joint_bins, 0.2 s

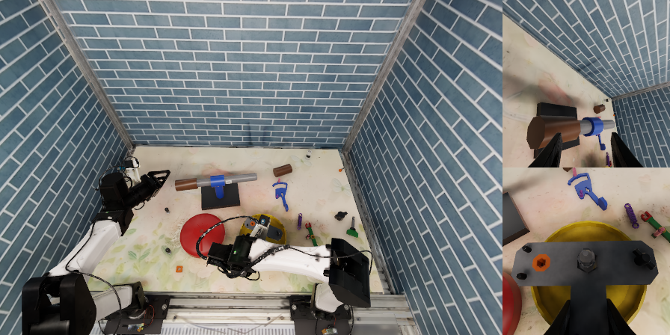R joints 74 91 65 -70 44 100, 181 -99 134, 64 -27 -72, -40 -92 -2, 32. L joints 6 69 41 11 34 -50, 381 246 231, 83 -48 -27, -5 -54 84, 45. Camera -108 -59 899, 63 -1 -78, 0 -100 2

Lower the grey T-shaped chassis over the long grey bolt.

128 128 128 128 128 128 0 128 128 128 128 128 128 128
